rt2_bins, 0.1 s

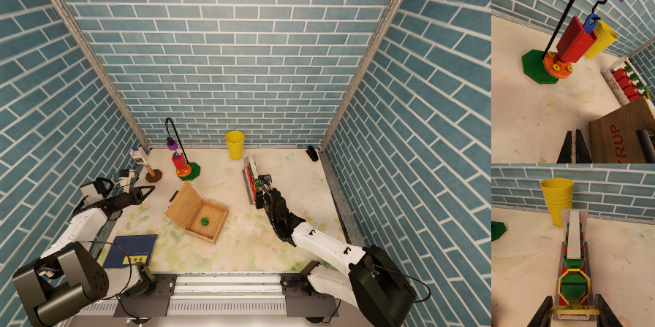R 335 -139 164, 91 20 -37, 21 -98 -1, 43. L 328 337 175, 73 -55 -40, -29 -79 54, 4. Camera -58 -60 801, 64 -1 -77, -1 -100 1

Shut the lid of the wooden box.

0 128 128 128 128 129 128 154 120 123 128 120 137 123 245
